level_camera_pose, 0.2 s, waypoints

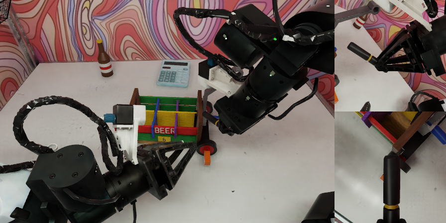R 114 331 310, -21 93 28, 80 0 60, 13. L 20 309 240, 81 1 59, 45 -64 -62, 35. Camera 495, -2 68 74, 100 3 0
R528583328479593528580500560013 L505577310581501559545436438035

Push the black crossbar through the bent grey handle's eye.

R532575331486591538594500534000 L508574317585503552549458423036
